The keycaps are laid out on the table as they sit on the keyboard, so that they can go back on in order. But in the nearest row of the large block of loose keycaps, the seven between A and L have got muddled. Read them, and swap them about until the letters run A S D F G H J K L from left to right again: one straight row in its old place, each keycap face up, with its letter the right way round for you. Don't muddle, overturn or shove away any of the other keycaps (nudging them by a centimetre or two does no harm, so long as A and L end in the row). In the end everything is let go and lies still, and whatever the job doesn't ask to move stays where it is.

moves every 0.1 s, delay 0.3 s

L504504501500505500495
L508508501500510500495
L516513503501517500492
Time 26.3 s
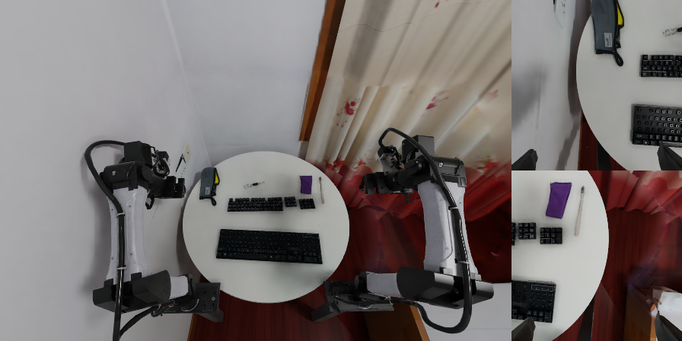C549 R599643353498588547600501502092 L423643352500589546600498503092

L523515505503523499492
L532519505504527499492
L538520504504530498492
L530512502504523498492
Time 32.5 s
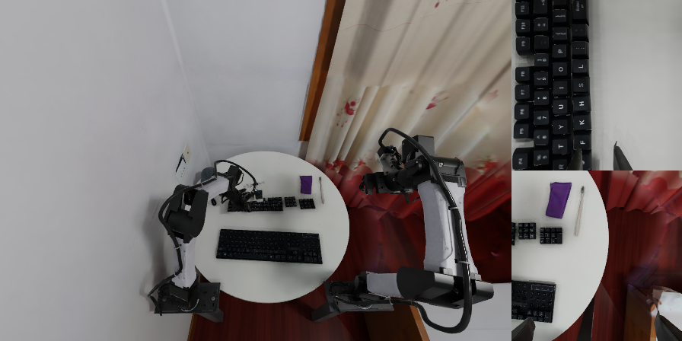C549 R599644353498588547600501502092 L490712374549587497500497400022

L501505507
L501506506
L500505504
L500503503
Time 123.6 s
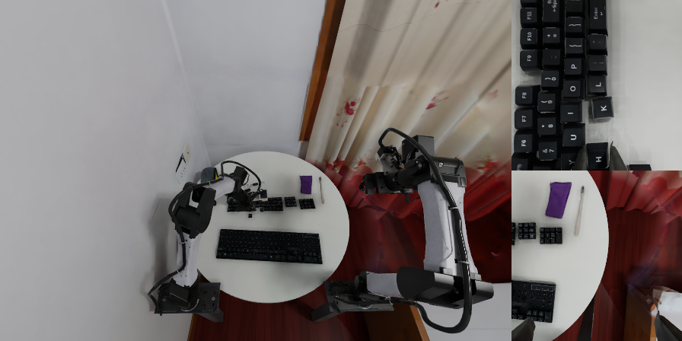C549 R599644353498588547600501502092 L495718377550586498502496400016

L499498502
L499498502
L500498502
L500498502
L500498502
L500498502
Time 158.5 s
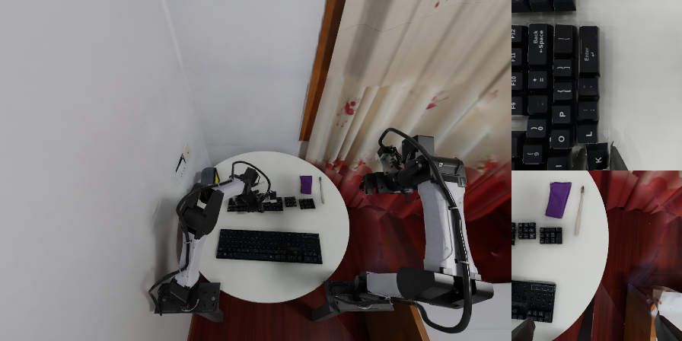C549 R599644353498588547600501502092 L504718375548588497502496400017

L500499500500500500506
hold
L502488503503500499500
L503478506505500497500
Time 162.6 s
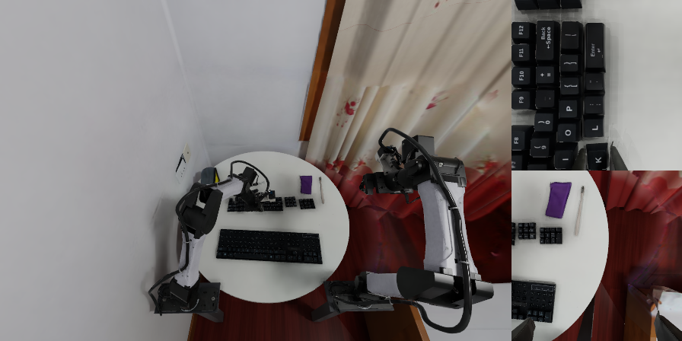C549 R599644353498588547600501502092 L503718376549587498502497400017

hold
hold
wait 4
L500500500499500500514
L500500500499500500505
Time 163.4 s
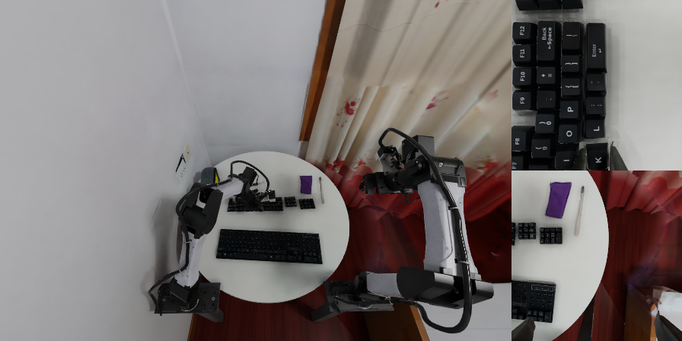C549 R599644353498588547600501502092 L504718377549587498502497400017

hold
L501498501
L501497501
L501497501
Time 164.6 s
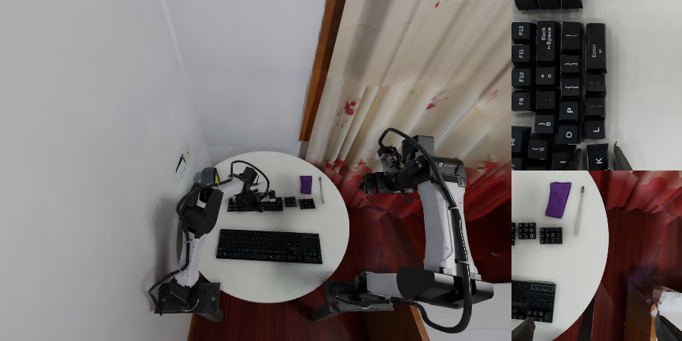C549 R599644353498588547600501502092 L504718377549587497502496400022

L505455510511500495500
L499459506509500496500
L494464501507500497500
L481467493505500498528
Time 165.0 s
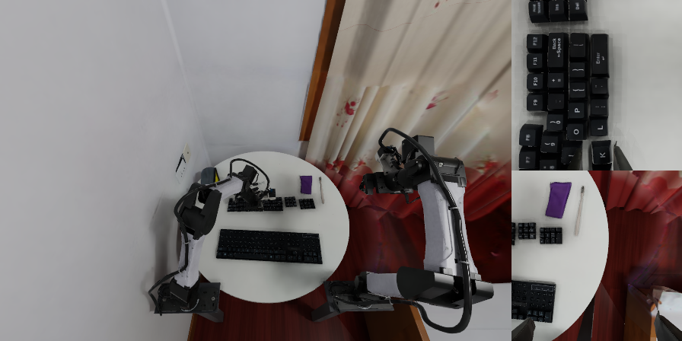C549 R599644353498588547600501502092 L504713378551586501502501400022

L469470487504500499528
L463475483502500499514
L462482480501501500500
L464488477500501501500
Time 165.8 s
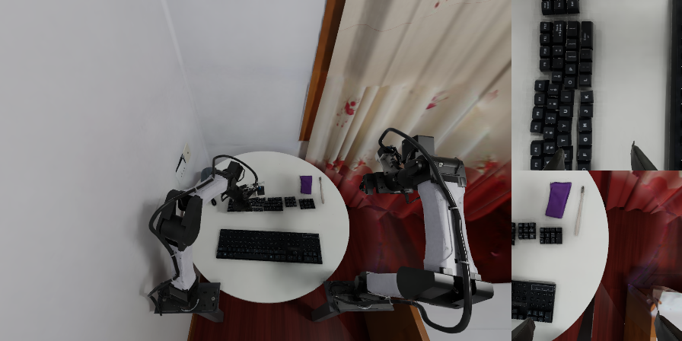C549 R599644353498588547600501502092 L489701371551586503503502400049

L480499485499501501522
L482498487500501500500
L485496488
L488496489500501500500
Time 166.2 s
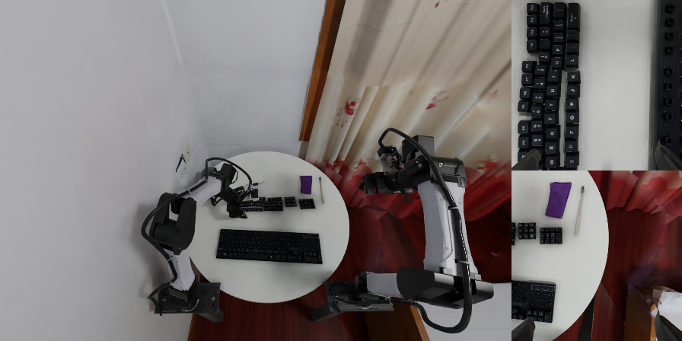C549 R599644353498588547600501502092 L484702368550587501502500400090

L489496489
L488497489
L488497489500500500500
L489496490
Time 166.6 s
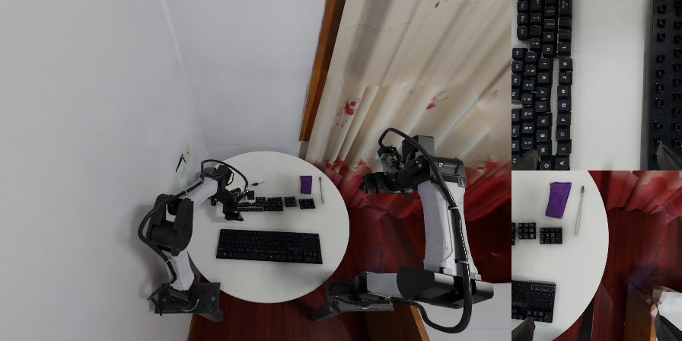C549 R599644353498588547600501502092 L481702366549587499502498400091

L492496492
L494495493
L496495493
L496495493
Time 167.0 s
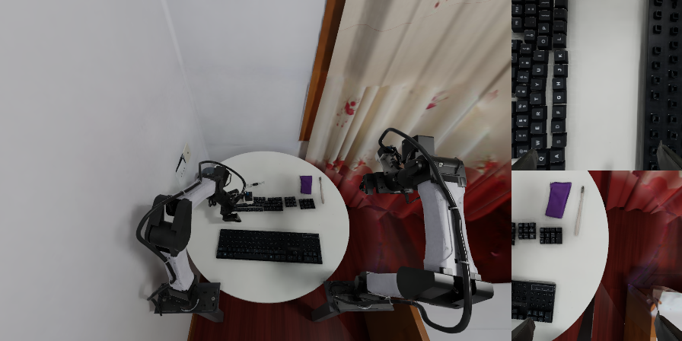C549 R599644353498588547600501502092 L479702365549587499502497400091

L496495493
L496495493
L497496495
L498499497
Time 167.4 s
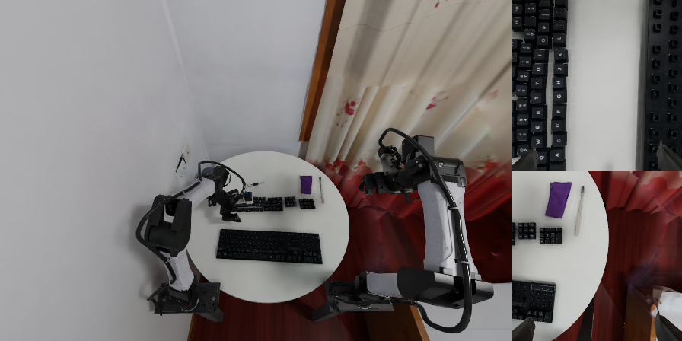C549 R599644353498588547600501502092 L478702364549587498502497400091

L499501498
hold
hold
hold
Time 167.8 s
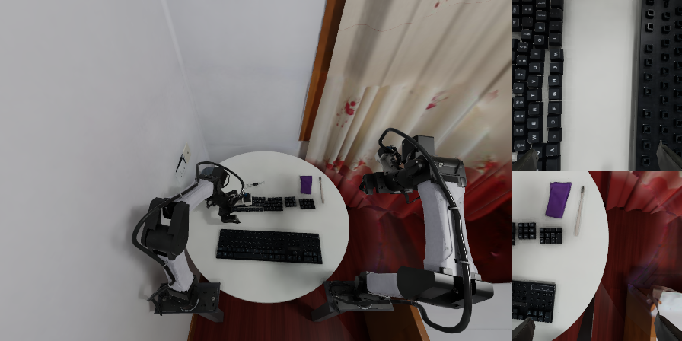C549 R599644353498588547600501502092 L478701363549587499502498400091

hold
hold
hold
hold
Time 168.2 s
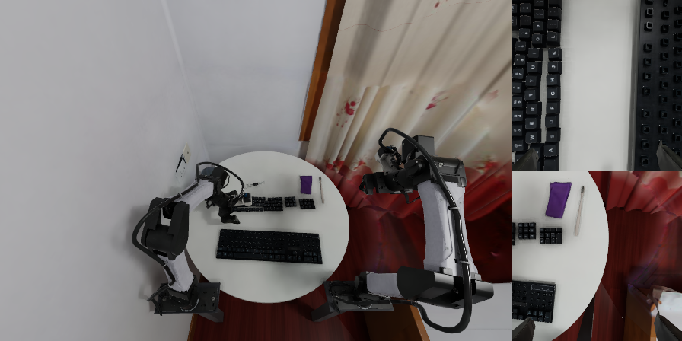C549 R599644353498588547600501502092 L478701362549587499502498400091

hold
hold
hold
hold
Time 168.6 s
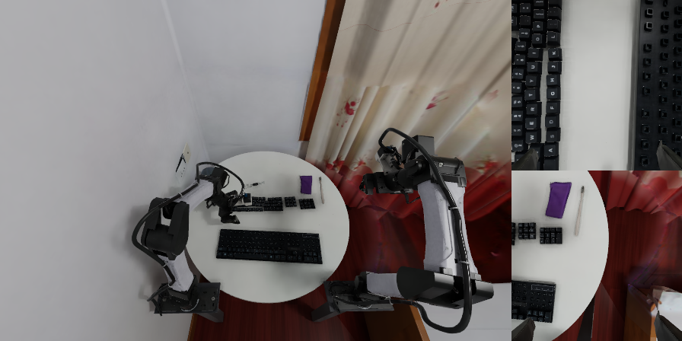C549 R599644353498588547600501502092 L478701362549587499502498400091

hold
hold
hold
hold
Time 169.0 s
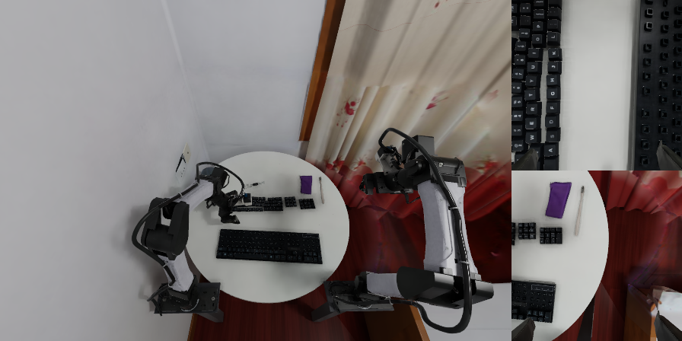C549 R599644353498588547600501502092 L478701362549587499502498400091

done
